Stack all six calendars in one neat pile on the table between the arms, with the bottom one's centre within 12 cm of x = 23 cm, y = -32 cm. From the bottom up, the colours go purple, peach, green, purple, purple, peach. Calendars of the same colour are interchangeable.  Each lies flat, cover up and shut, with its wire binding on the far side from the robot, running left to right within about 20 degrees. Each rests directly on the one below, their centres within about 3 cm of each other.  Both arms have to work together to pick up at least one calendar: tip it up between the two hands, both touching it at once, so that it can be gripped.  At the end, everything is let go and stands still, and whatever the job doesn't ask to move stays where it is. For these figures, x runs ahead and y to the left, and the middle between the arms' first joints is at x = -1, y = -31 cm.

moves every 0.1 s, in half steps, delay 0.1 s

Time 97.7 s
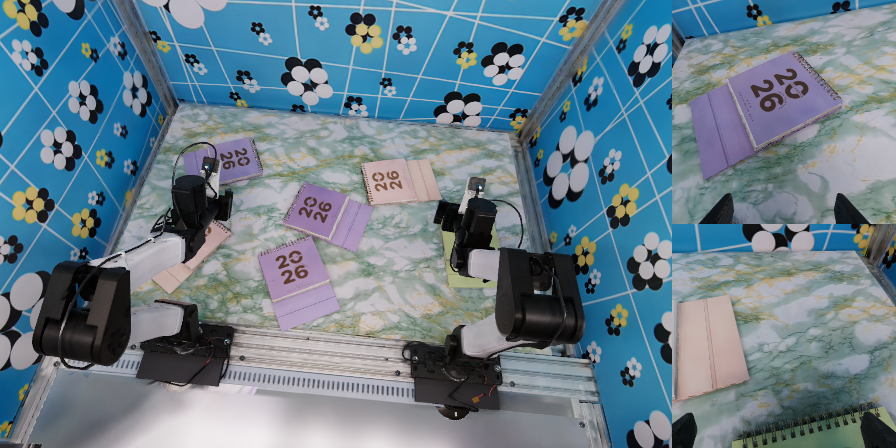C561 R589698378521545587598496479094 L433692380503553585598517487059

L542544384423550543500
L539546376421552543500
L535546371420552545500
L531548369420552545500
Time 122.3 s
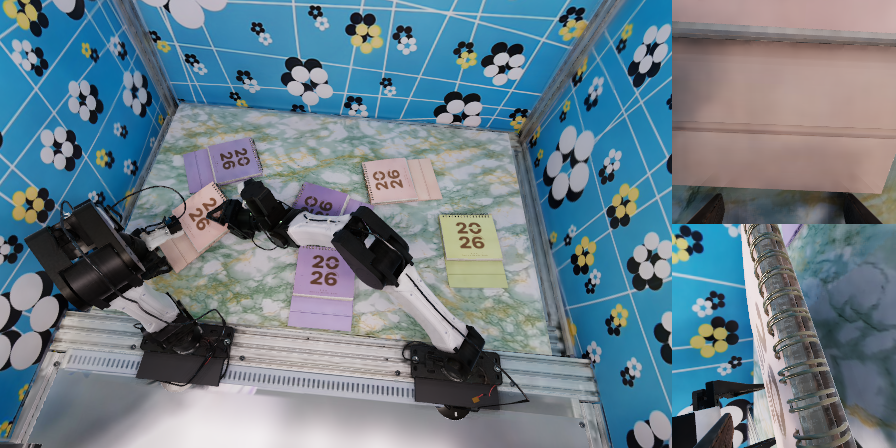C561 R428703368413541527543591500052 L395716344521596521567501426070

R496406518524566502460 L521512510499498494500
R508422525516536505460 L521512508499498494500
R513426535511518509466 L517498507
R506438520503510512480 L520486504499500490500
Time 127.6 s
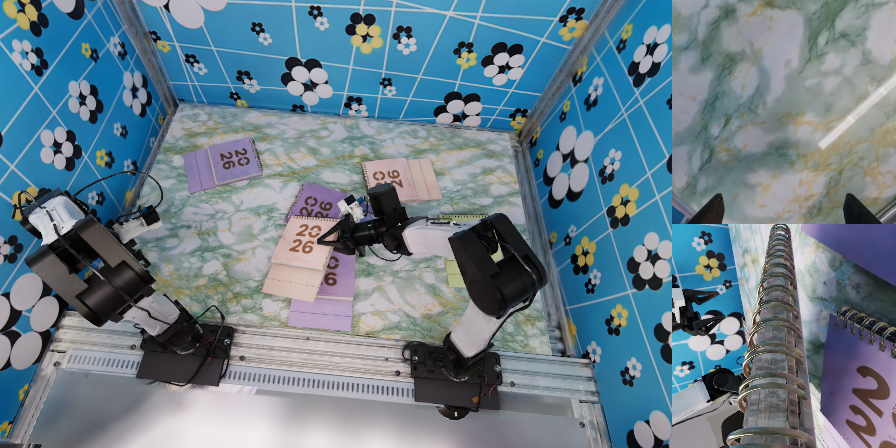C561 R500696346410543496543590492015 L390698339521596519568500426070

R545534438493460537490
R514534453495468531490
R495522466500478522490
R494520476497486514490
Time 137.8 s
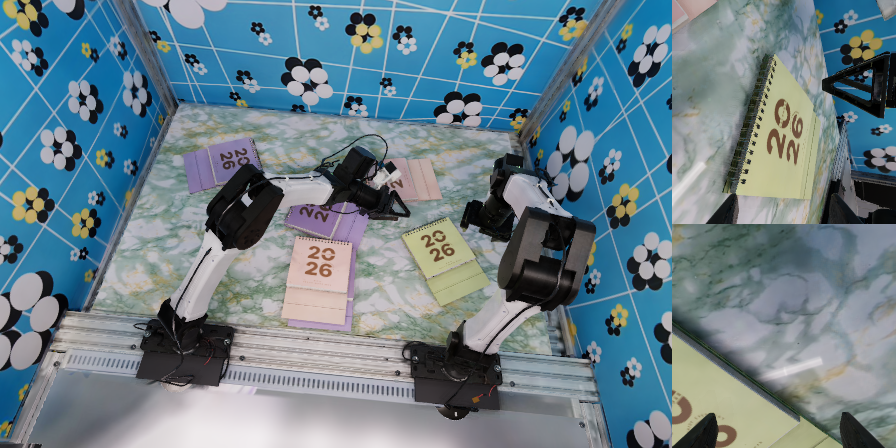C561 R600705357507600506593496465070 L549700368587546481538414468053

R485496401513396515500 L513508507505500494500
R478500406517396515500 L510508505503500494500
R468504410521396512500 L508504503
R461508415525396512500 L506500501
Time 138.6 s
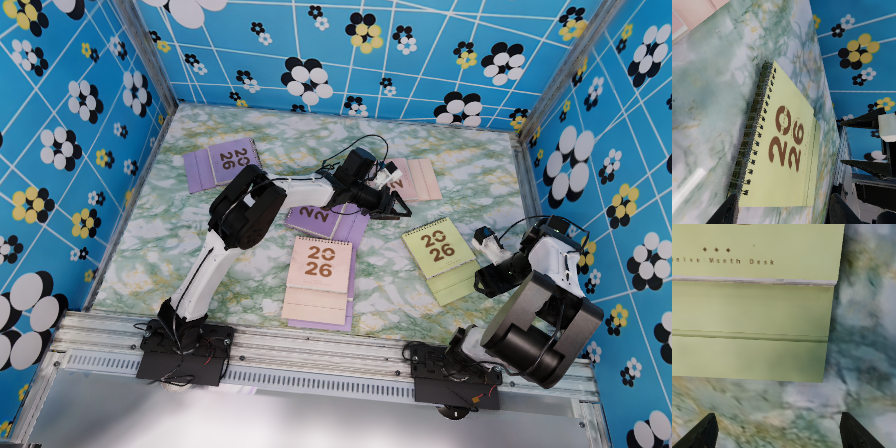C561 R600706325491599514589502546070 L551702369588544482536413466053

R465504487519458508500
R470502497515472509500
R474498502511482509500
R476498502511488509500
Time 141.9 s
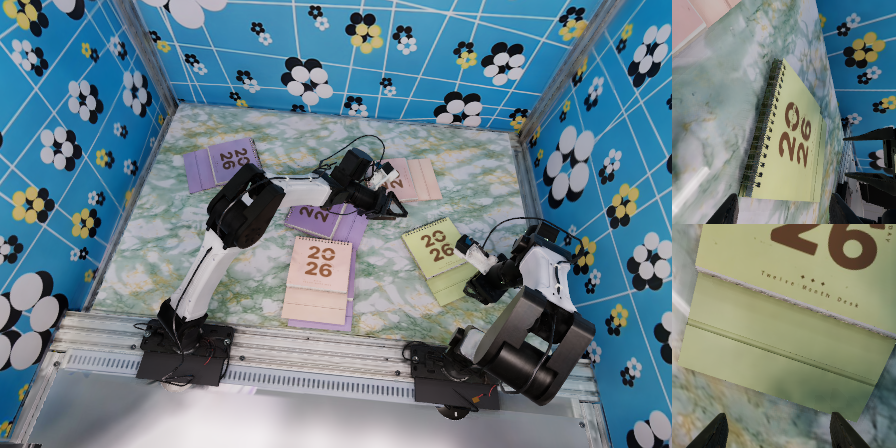C561 R590706326481596519574501567058 L546703371587546484539415466053

R449474625497536492500 L350422601536464519500
R445484635497542490500 L359430590536466519500
R444488643499546490500 L368452576530470521500
R443498649501546490500 L394476551522476522500
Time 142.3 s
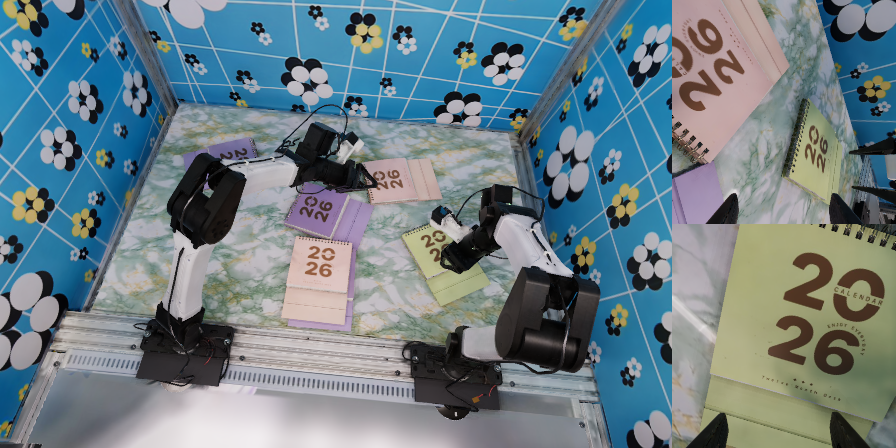C561 R575703345484598514579504561058 L524690388585552509551423461053

R441506652501546490500 L413488536516482521500
R446512641503542490500 L441494517509488515500
R451516629505540490500 L460494503507492511500
R467514601505534492500 L472494498505494508500
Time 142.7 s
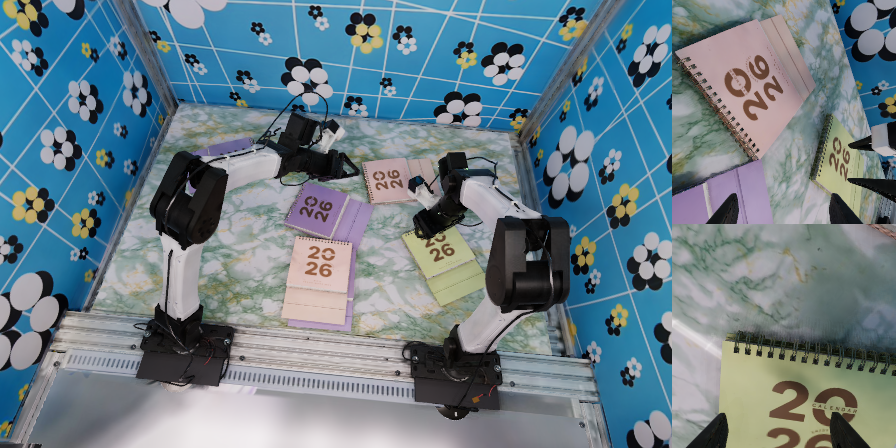C561 R565705363489599512587503550058 L516689393581556517557428460053

R477514580505528494500 L476492496505496508500
R493508555507520493500 L478488498505496506500
R499502538507514493500 L478486498505496506500
R502498528507508493500 L480486498505496506500
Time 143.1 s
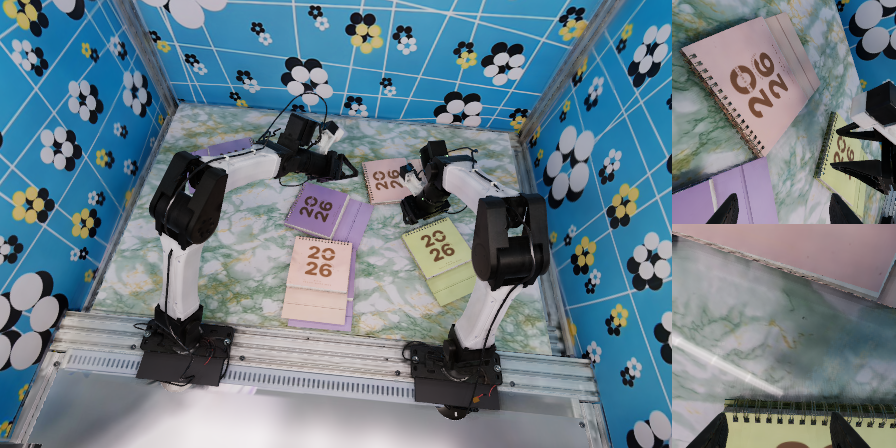C561 R561708372492599513591502541058 L516690393581557517558429460053

R502498528508506495500 L480486500505496506500
R502498526508504495500 L480484500504494504500
R502500526508504495500 L480484500506494503500
R502500524508504495500 L480482502506494503500
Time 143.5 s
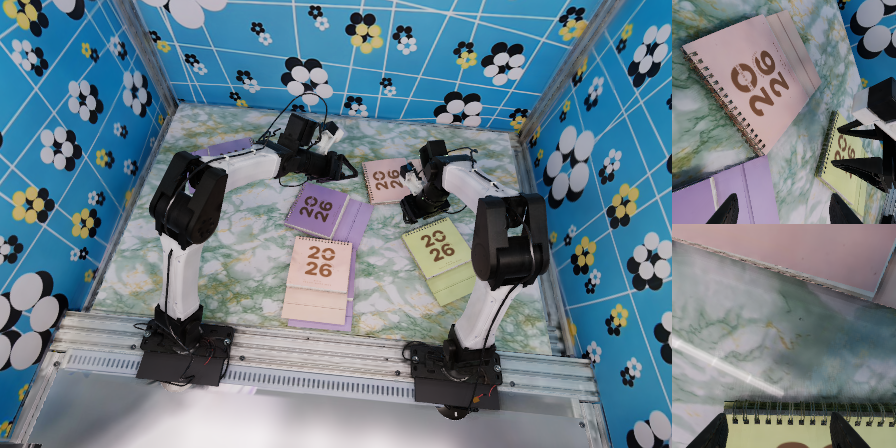C561 R561707372492599513592502539058 L515690393580557517558429460053

R502500526508504495500 L480482502506494503500
R502500526508504495500 L482482502506496503500
R502500526508504495500 L482480502506496503500
R502500526508504495500 L482480502506496503500
R502500526508504495500 L482482502506496503500
R502500522508502495500 L482482502506496503500
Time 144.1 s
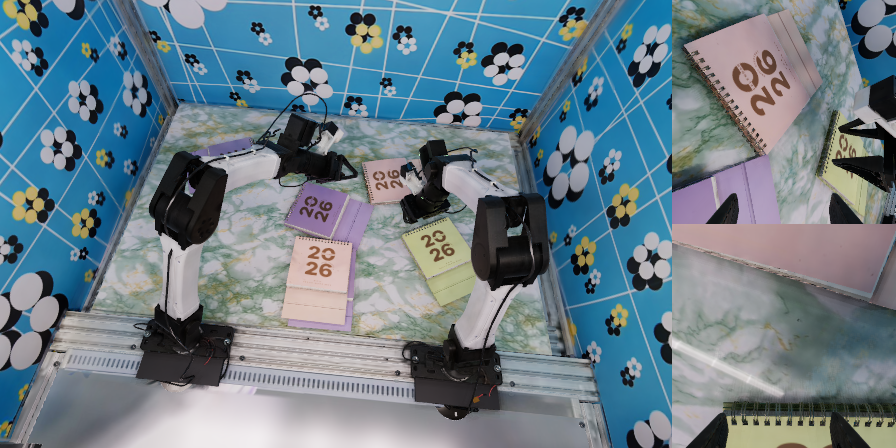C561 R561707373493599513592501539058 L515690393580557517559429460053

R499498516506502497500 L482480502506494503500
R501498510 L482480502506494503500
R501498506 L482480502506496503500
R501498506 L482480502504496502500
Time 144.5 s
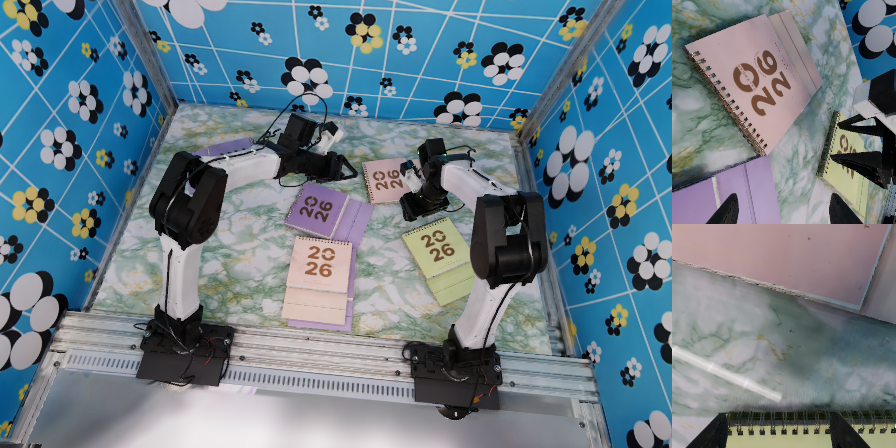C561 R561707375494599516593499538058 L515690393580558517559430460053

R500500504 L482480500504496502500
R500500504 L482480500504496502500
R500500504 L482480500504496502500
R500500504 L482480500504496502500
L482480500504496502500
L484484501504496504500
L486494501502496504500
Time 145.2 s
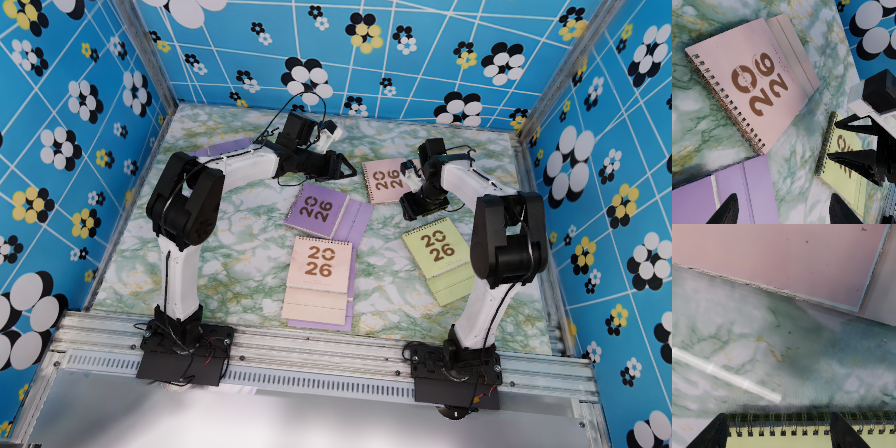C561 R561707375494599516593499538058 L514688393580557518559430460053

L492506501
L494512499
L494512499
L494510499
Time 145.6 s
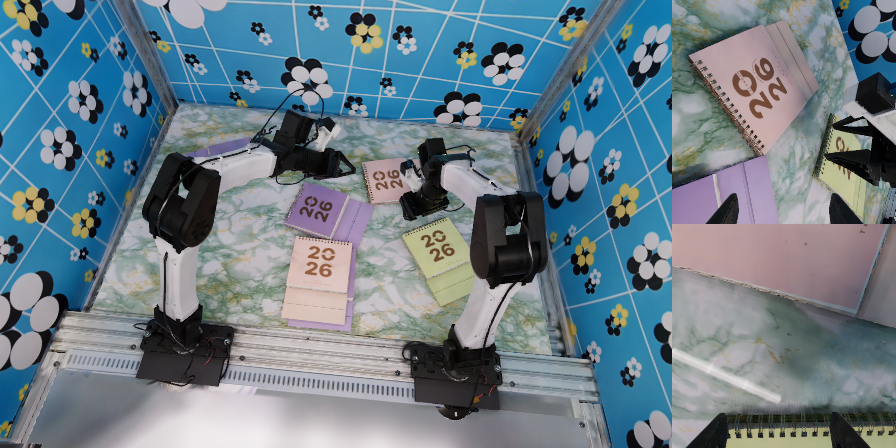C561 R561707375495599516593499538058 L514687393580557519559431459053

L496510498
L496510500
L496508500
R486518505 L496508500
R475538510500496500500 L496508500
R477548508 L496508500
R486548505 L496508500
R500538498 L496508500
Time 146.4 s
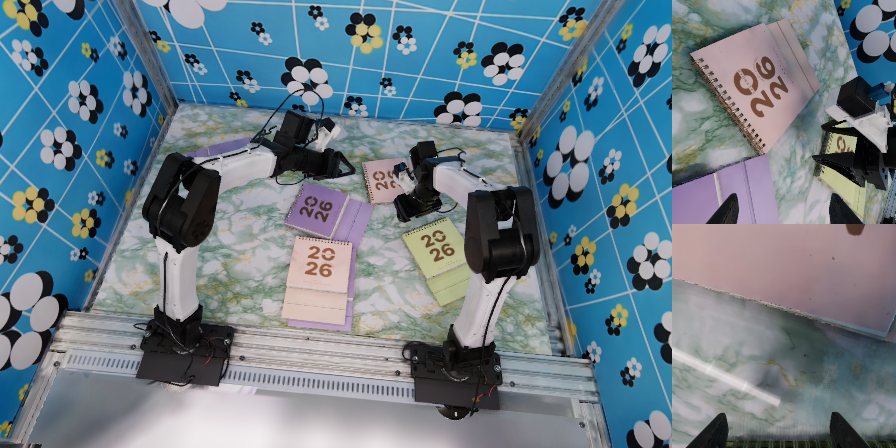C561 R557712377494599516592499540058 L514687393580557519560431460053

R503534494 L496508500
R507530485 L496508500
R508526479 L498506500
R515520467496502498500 L498506500
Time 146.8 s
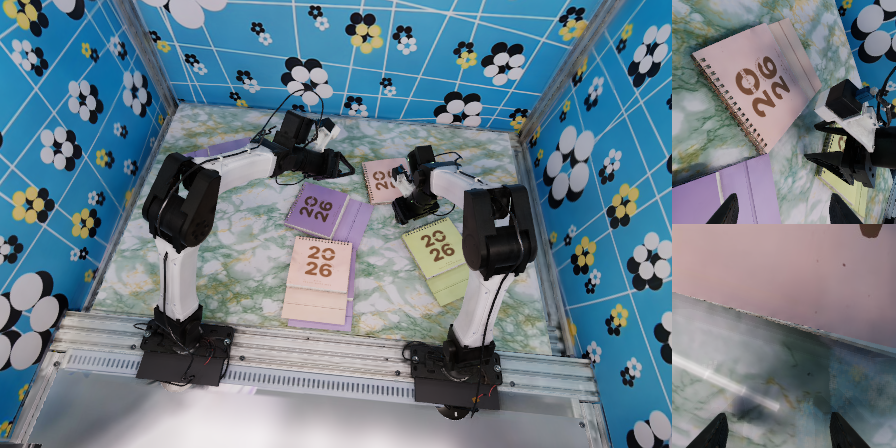C561 R557716377494598517592498540058 L513687393579558520560431460053

R518514458
R523508438494486499500
R526510411490468499500
R533510393490458497500
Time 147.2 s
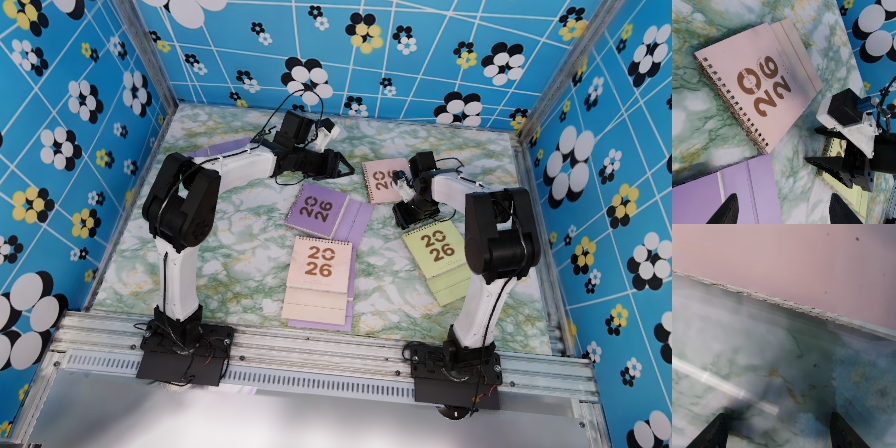C561 R558717374493598519591498542058 L513688393579558520560431460053

R536508384490454497500
R540508380490454497500
R544510382488454497500
R541508396490460497500
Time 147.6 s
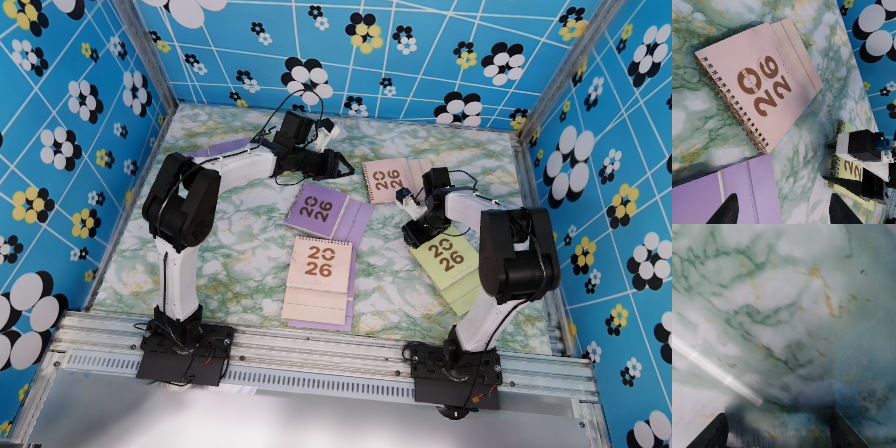C561 R563717362489598518582498558058 L513688393579558520560431460053

R536510405490468497500
R526508428490476497500
R517508444490484497500
R509498461492490499500
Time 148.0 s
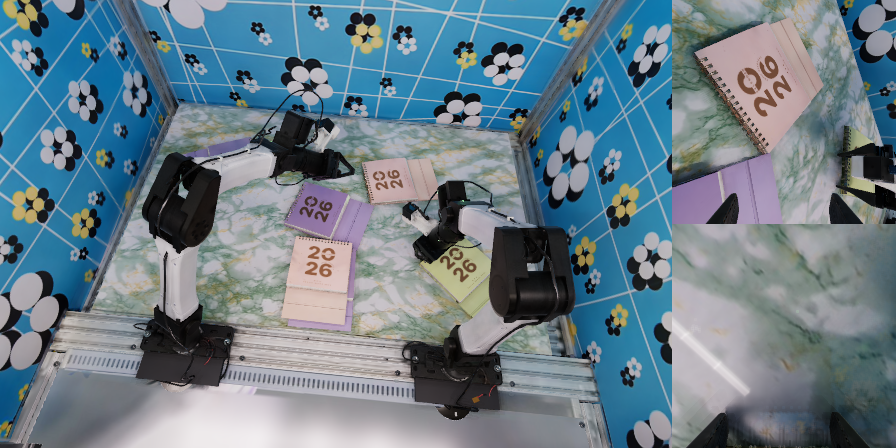C561 R568717353488598517574497567058 L513688393579558520560431460053

R505490467492492499500
R498472476492494499500
R491454487492496499500
R488438497
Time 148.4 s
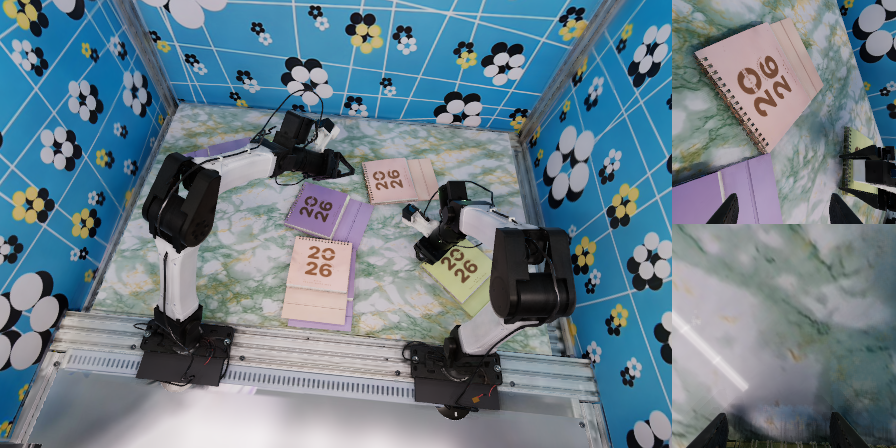C561 R568716352488598514572498569058 L513688393579558520560431460053

R484428503
R506432497504518504500 L519506484498502498500
R532436493510536505500 L536510471496506496500
R549438490515550509500 L568516446491510493500
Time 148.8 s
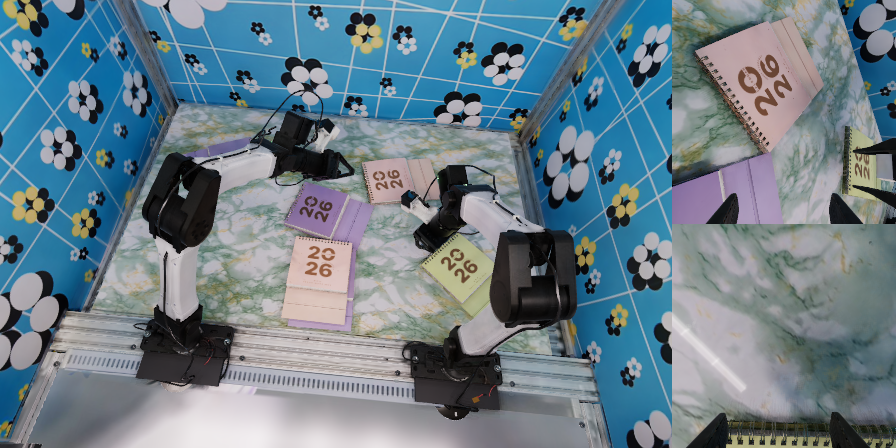C561 R566706356489598518573496568058 L513688392579558519561431460053

R558440493519556508500 L598518427489514489500
R556446495519558510500 L621524411487518487500
R554452495519558510500 L628534407483518485500
R546462498517550511500 L628538407481516486500
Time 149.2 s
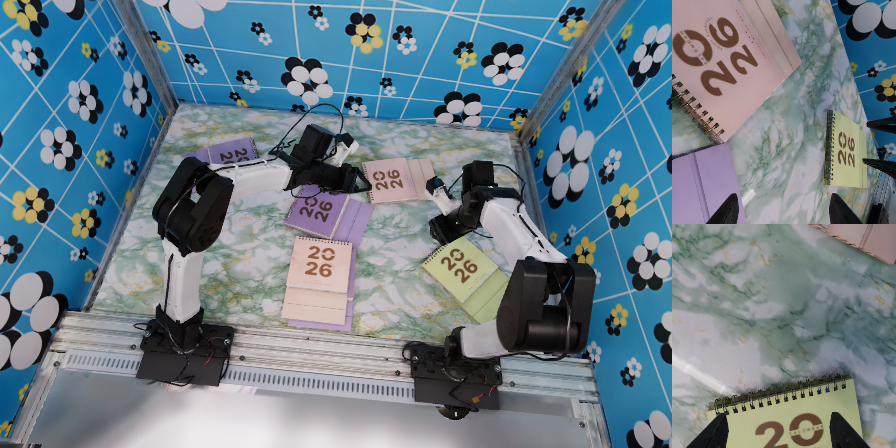C561 R575696357492595531589493545058 L526691381582557510555428459053

R538468501515542509500 L629534409479516484500
R522482498510526505500 L633524410480516482500
R512492495506516503500 L637512412482516477500
R505494494504508502500 L632500420484516475500
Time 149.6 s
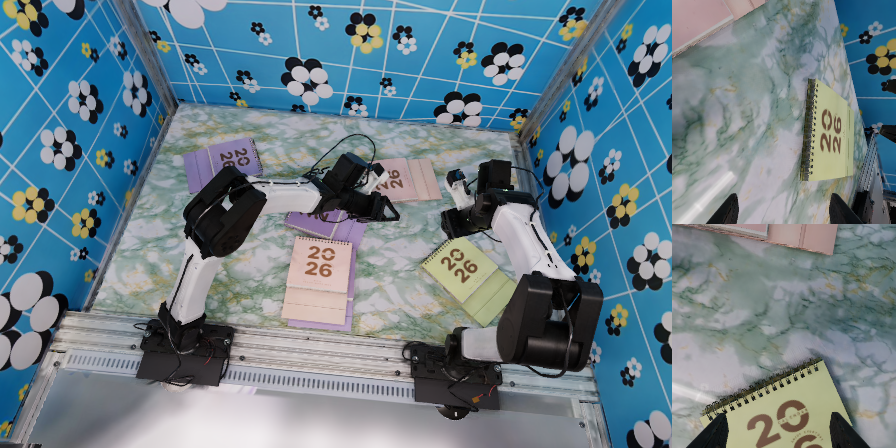C561 R580692359495592538596494527058 L544700364583555496550422462053

R503496494504506502500 L622494425484516477500
R505496494 L597492443486512479500
R503496494 L576490455488510483500
R503496494 L550486474493506487500
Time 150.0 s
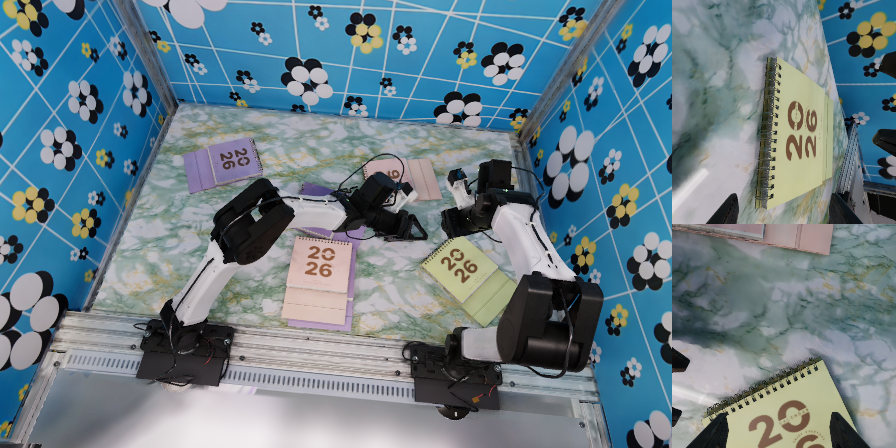C561 R580691359495592538597494525058 L560703353586549486542416464053

R503496494 L533484485495504488500
R503496494 L523484492497504490500
R505496494 L521486492497504490500
R503496494 L519486492499504492500
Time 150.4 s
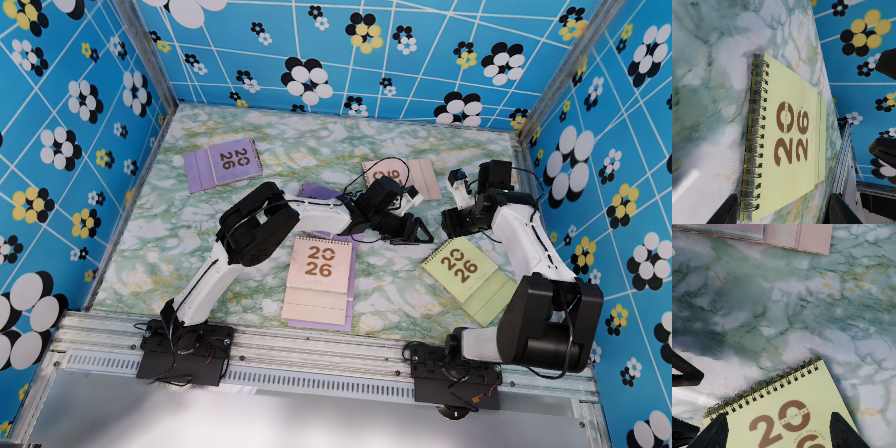C561 R580691358496592539597494525058 L563703352587547485540415466053

R504498496 L519488492499504492500
L519488492499504492500
L519488492499504492500
L519488492499504492500
L519488492499504492500
L519488492499504492500
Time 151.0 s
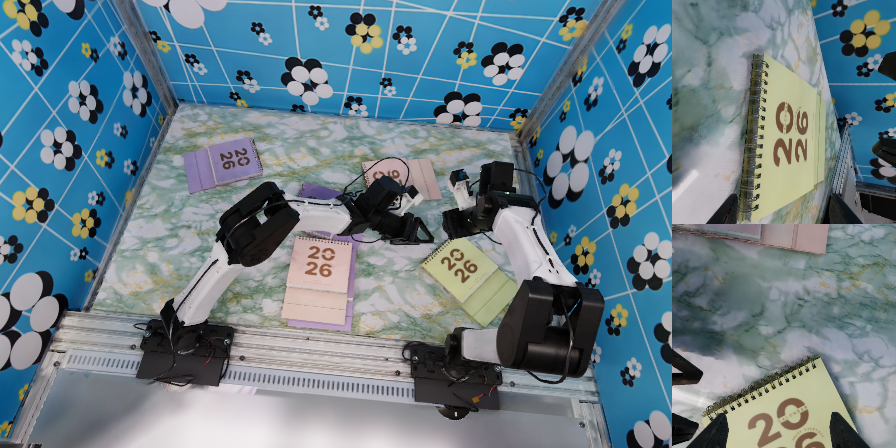C561 R580691358496592540597494524058 L563703352587547485540415466053

L517490490499504492500
L511496491498504496500
L505498494
hold
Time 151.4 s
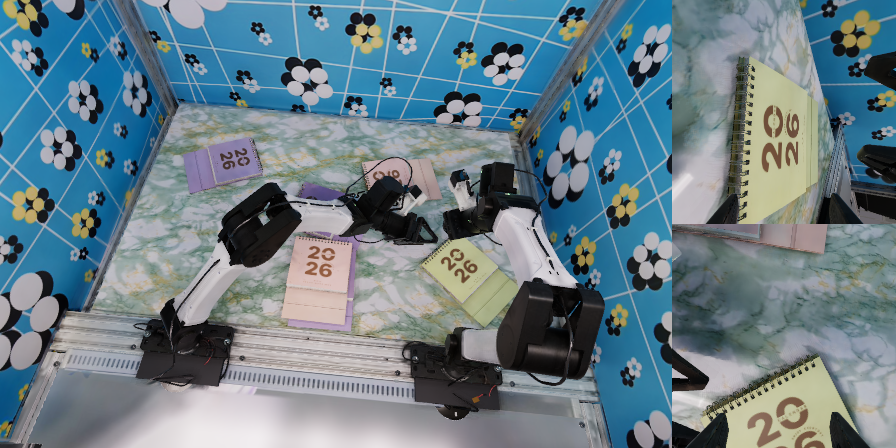C561 R581691358496592540597494524058 L565702351588544484537414466053

hold
hold
hold
L500504498
L500504498
L500504498
L500504498
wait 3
R517506488496496496512 L495504516500502500500
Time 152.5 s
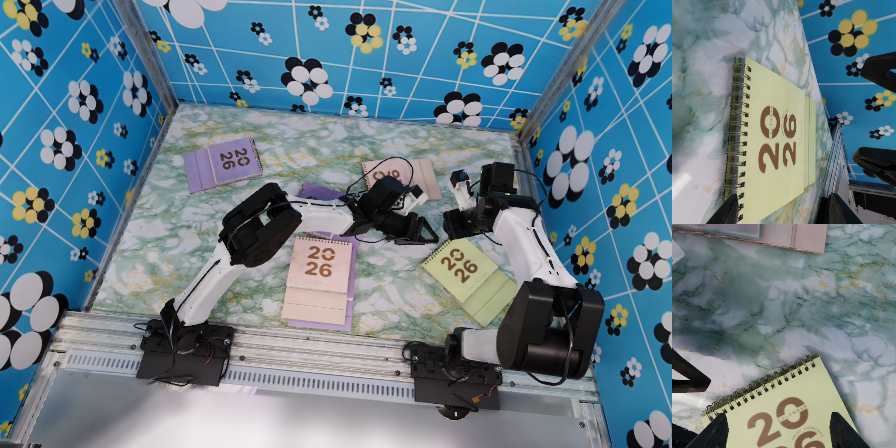C561 R581691358496592540597494523058 L565701351588544484537413466053

R538512477493492493512 L489502535
R566522450487484489507 L489502531
R582530427479476488500 L486504525
R584536398475466488500 L487504515
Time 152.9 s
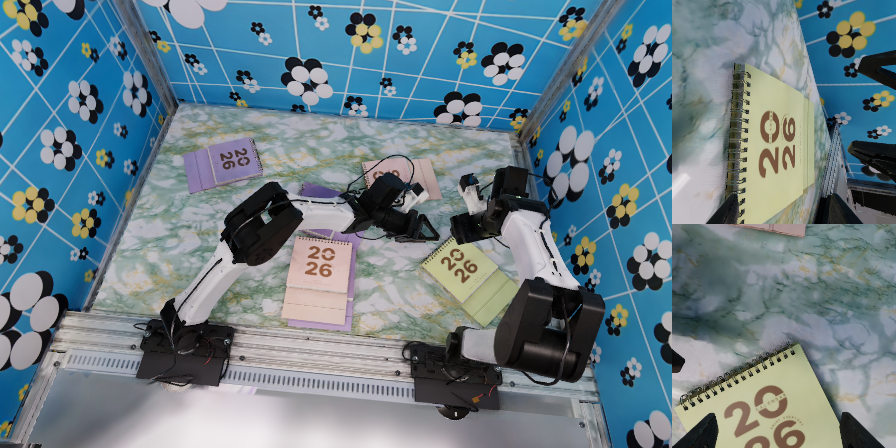C561 R589693354499592538597491524070 L566701353589543482536413466053

R580542383473458490500 L493504507
R561546368474452496500 L495504506
R547544365476448502500 L495502506
R523542368481444508500 L495502506
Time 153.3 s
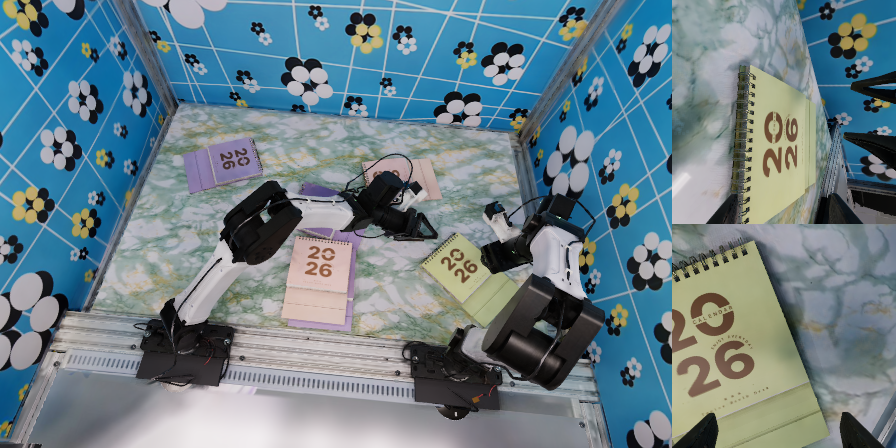C561 R607699334500596526593490536070 L565701354588543482536413467053

R509540371485444513500 L495502506
R488536387491446517500 L495502506
R475534400498448518500 L495502506
R466526427502454518500 L495502506
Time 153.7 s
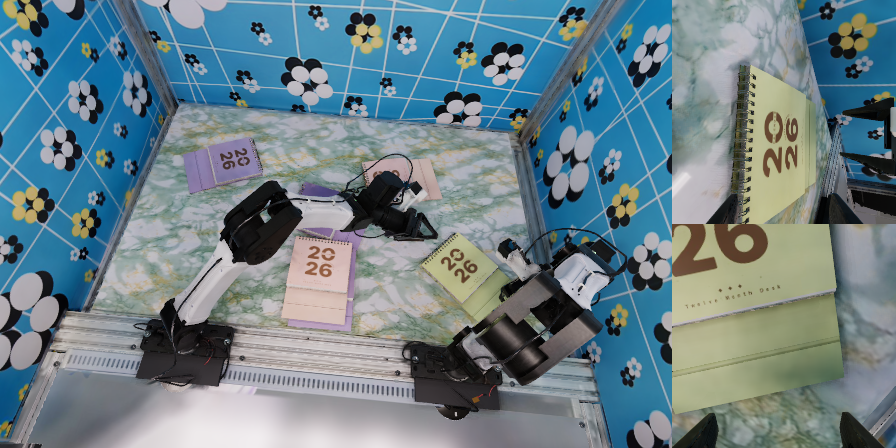C561 R613704317494597522587494550070 L565701354588543482536413467053

R463520445501462516500 L495502506
R465510469501472514500 L495502506
R468504483501480514500 L495502506
R469500491499486514500 L497500506
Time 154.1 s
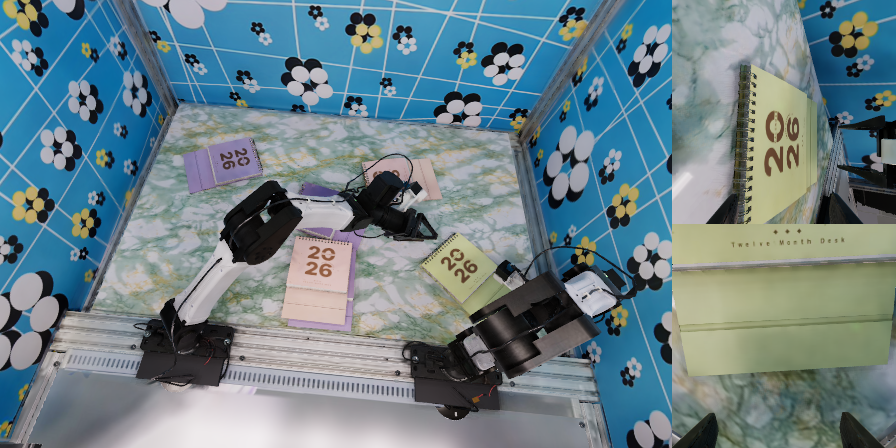C561 R612708310489597522578495562070 L565702354588544482536413466053

R471500492497492514500 L496500504
R471500492497494514500 L496500504
R471500492497496514500 L498500504
R471500492495498514500 L498500504
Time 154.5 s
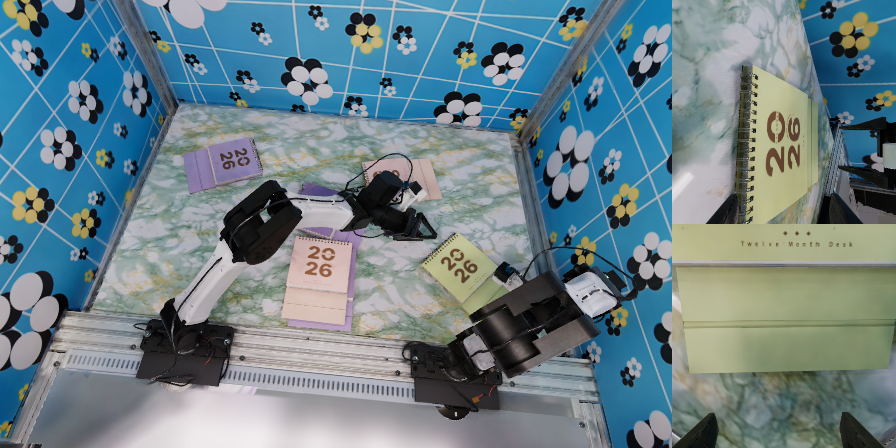C561 R612708310489597522576494565070 L565702354588544482536413466053

R471500492495498514500 L498500504
R473500492495498514500 L498500504
R473500492495498514500 L498500504
R473500492495498514500 L498500504
R473500492495498514500
R473500492495498514500
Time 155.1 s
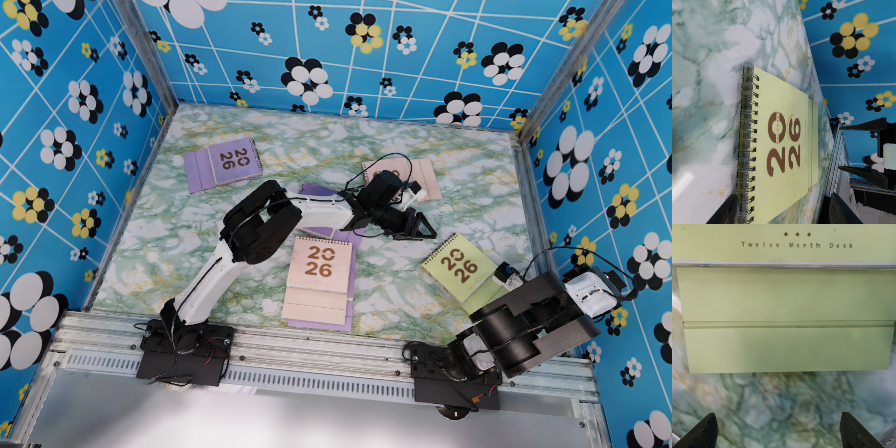C561 R612708310489597522576494565070 L565702354588544482536413466053

R473500492495498514500
R475500492497500512500
R484500495497500510500
R490500497499500506500
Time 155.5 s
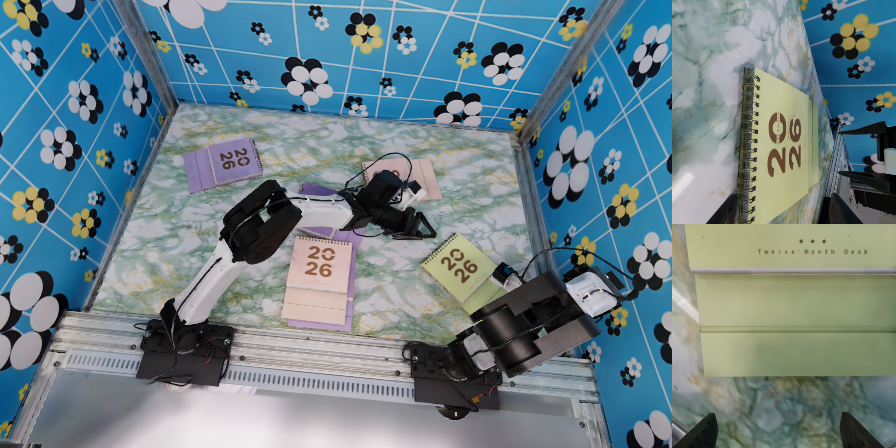C561 R610707309485597521576498565070 L565702355588544482536413466053

R494500499
hold
hold
hold
hold
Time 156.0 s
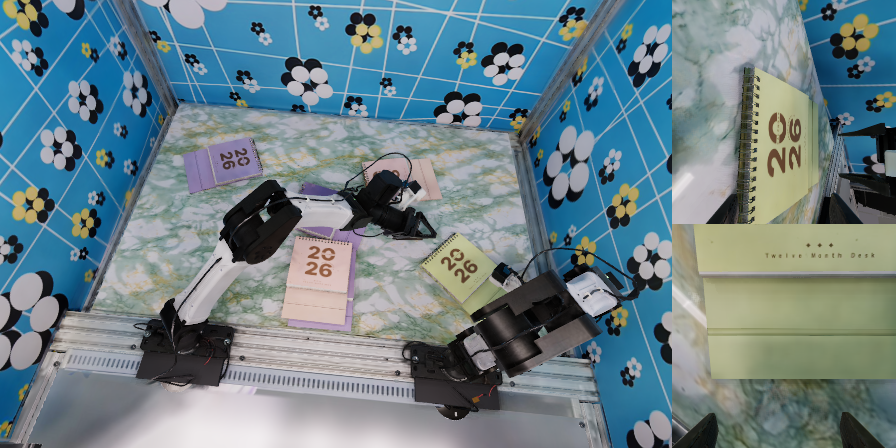C561 R609708308483596521576499565070 L565702355588544482536413466053

hold
hold
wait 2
R506522495 L512522495500504500500
R511542491500504500500 L523546492
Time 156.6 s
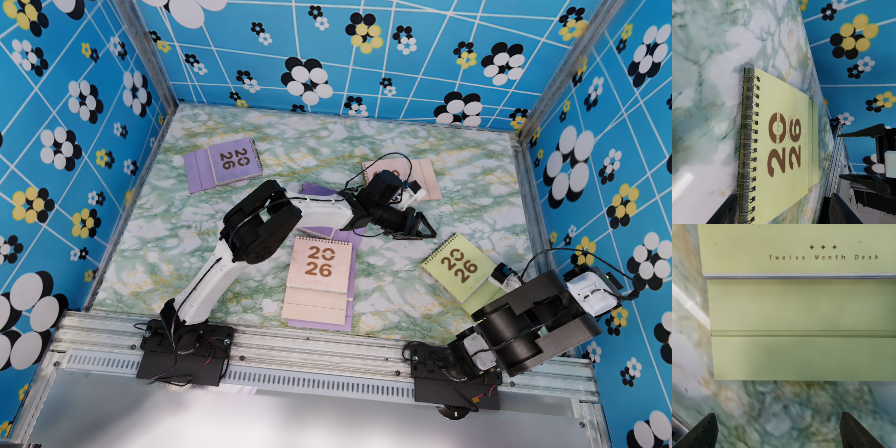C561 R608708308482596520576500565070 L565702355588544482536413466053

R511552491 L523564488
R510550495 L513572489
R510538503503500492500 L510558479500504502500
R510532505503500492500 L510544475498502502500
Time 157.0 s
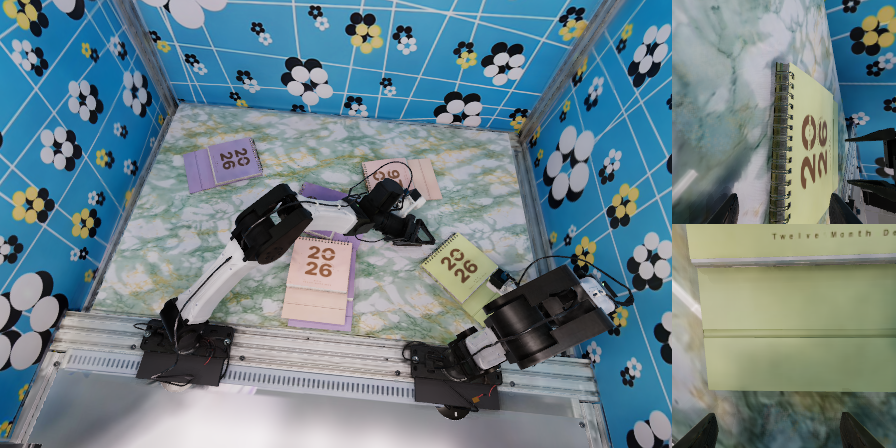C561 R608714307480596520577503564070 L567711355588544481536413466053

R506528505501500494500 L507550465495502508500
R505526506 L506556457493502513500
R499520506 L513556447489504515500
R493516509 L521554438489504515500
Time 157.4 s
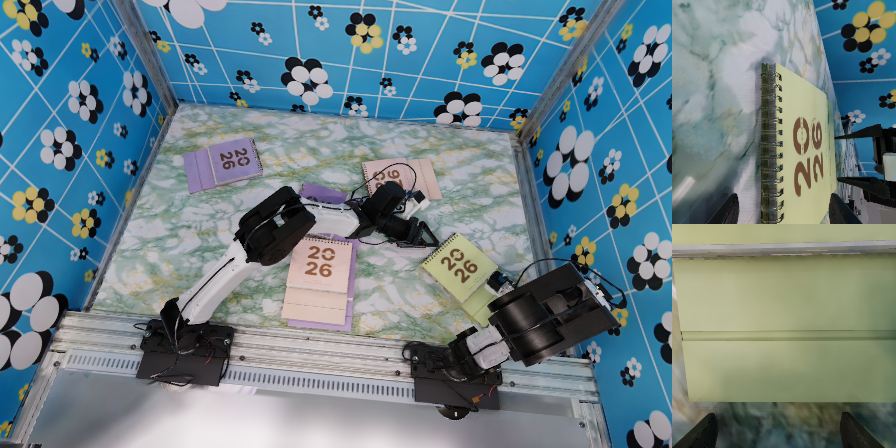C561 R609717307481596520577501564070 L569711353589542479532413464053

R487514511502500500500 L526550431487506515500
R481514512 L526548429485508515500
R477512512503502506500 L524540434485508513500
R471512515505502508500 L527534421483512512500
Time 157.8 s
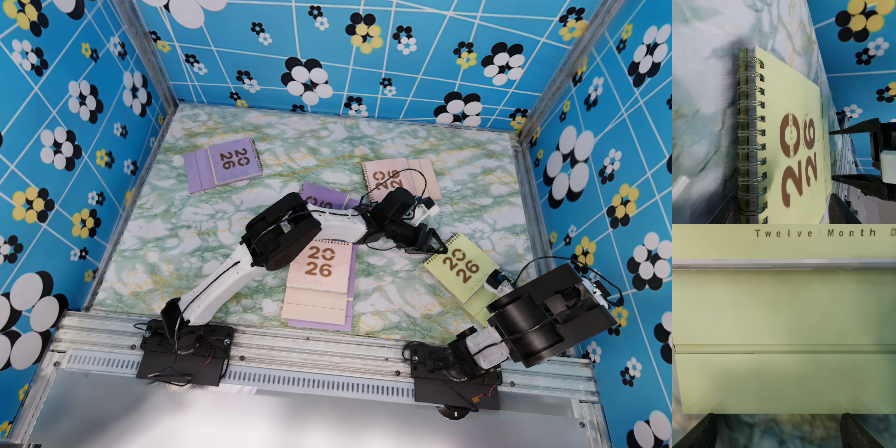C561 R609717309483596521577499564070 L574711348588541476531412463052

R469510513505500510500 L525514418480514502500
R465510513505500512500 L521496420477514494500
R467510511505500512500 L512454433471510484500
R469510509505502512500 L509412447466508477500
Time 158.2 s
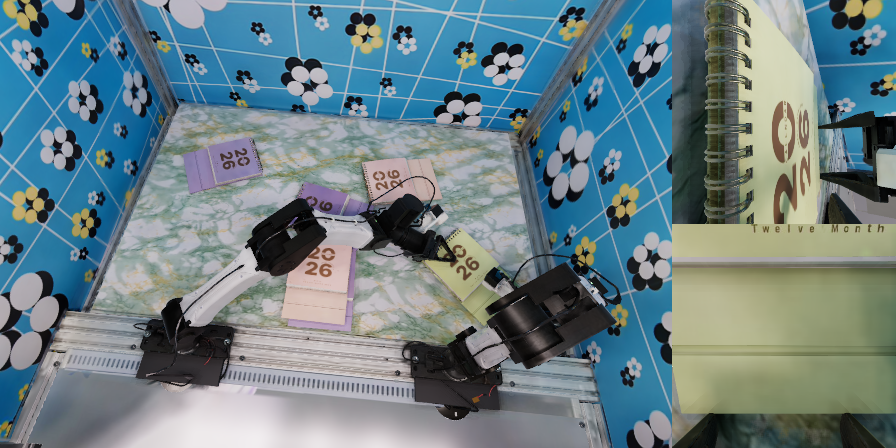C561 R608717310483596522576499565070 L578711342588538471529410468052

R474510504503502510500 L509410461474486478500
R478510502501502508500 L514408471482466481500
R480510502501502506500 L515400485495440486500
R482510502 L520390500501422490500
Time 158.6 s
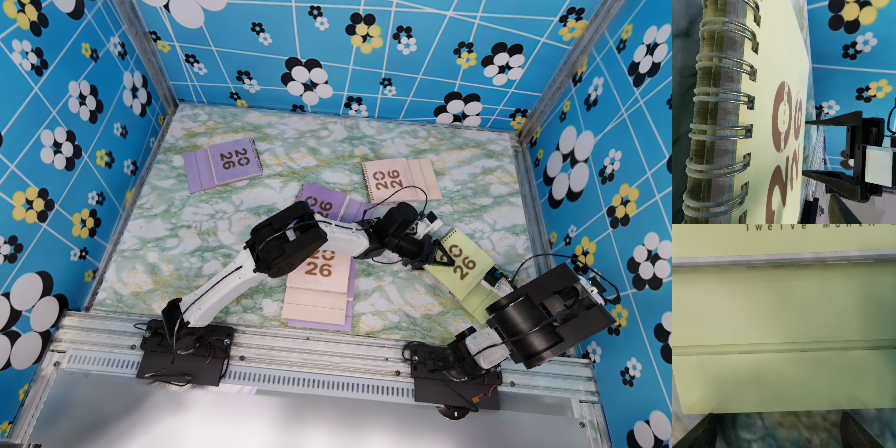C561 R608717311482596523576499565070 L577711338590535475531406483052

R480510504 L523380510509408491500
R478510506 L525374516515402491500
R477510508 L521378508521402490500
R477510510 L510388503524402494500
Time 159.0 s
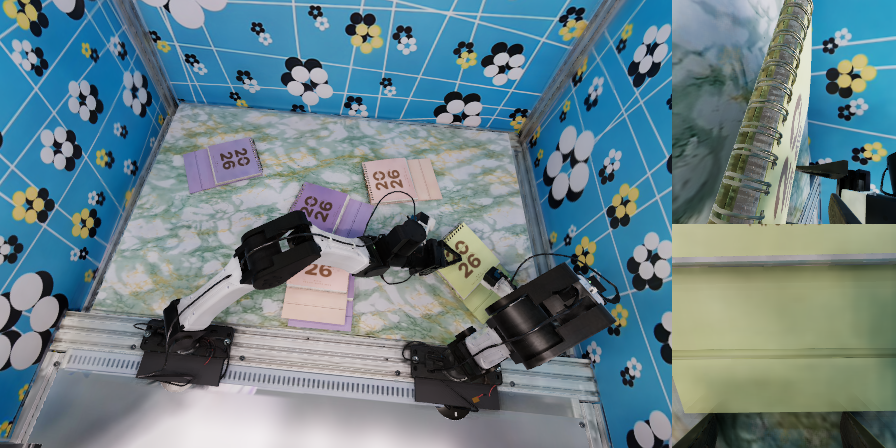C561 R608717311482596522576499565070 L580703338591539514540409492052

R475510510500504504500 L499412512518432494460
R477510510 L492420527511458493460
R480496506 L489430531507478489466
R482488504501504506500 L491436531499482486476
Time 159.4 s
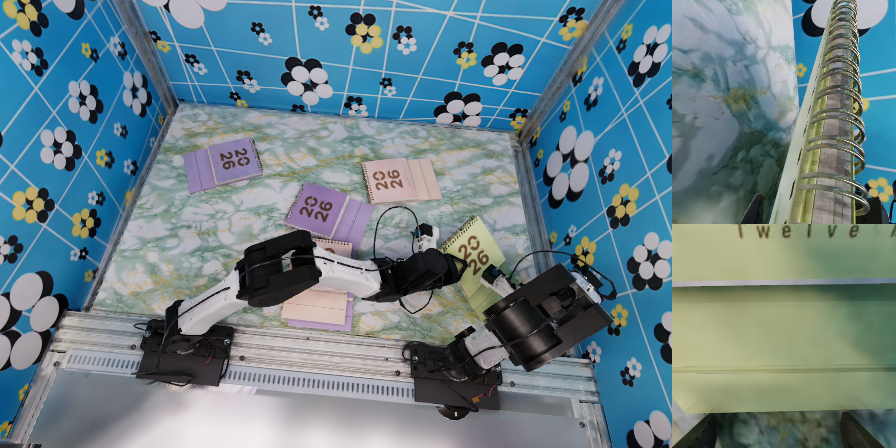C561 R608717312484596521576498565070 L583700334583539539546411491023

R490466495501504506500 L494430521495484484480
R501446484500504502500 L492442503495488492487
R516424473 L496414498484492481487
R523418464 L496386498471492468487
